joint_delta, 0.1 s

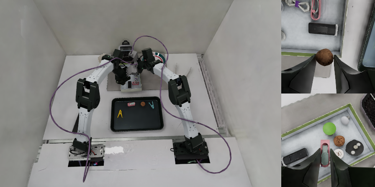R joints 25 140 120 -17 -35 -25, 537 32 100, 34 78 -52, 92 -40 0, 17. L joints -22 130 117 -62 24 62, 444 93 93, 7 -45 -89, -100 -8 -3, 31. Camera -160 4 969, 50 -2 -87, -3 -100 1

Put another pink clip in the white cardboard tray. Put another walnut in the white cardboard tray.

R502550568473475494483 L504550571441531532483
